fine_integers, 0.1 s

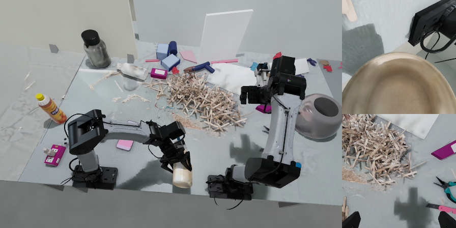R 280 -350 311, 46 2 -89, 3 -100 0, 95. L 28 -85 106, -58 -55 -60, 6 -76 64, 80. Camera -190 -44 940, 51 3 -86, 7 -100 1
28041,-34964,31079,-30422,-515,-7371,9460,2810,-8485,10570,23248,-1990,-7662,8016

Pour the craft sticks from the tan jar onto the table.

28037,-34959,31084,-30419,-514,-7372,9460,-20,-5924,10283,23576,-1374,-9627,3867
